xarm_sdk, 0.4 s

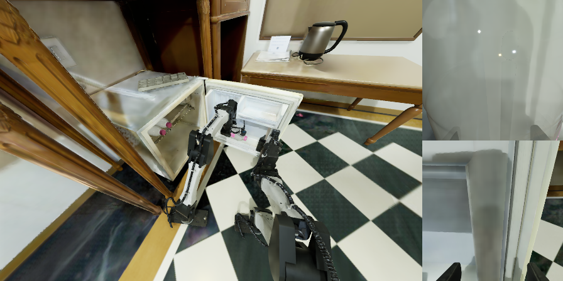R 358 -238 248, 93 -35 -5, -35 -93 1, 55. L 491 -27 146, 32 -14 -94, -85 39 -35, 58. Camera -91 -4 722, 65 12 -75, 12 -99 -6
right.set_servo_cartesian([358.4, -237.6, 248.1, 171.7, -86.9, -12.5])
right.set_gripper_position(495)
left.set_servo_cartesian([490.8, -27.0, 145.7, -159.6, 0.5, -114.5])
left.set_gripper_position(528)

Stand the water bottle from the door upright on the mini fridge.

right.set_servo_cartesian([336.1, -229.8, 249.6, 173.8, -87.2, -14.7])
right.set_gripper_position(497)
left.set_servo_cartesian([495.5, -28.7, 167.2, -155.5, 0.2, -115.0])
left.set_gripper_position(157)
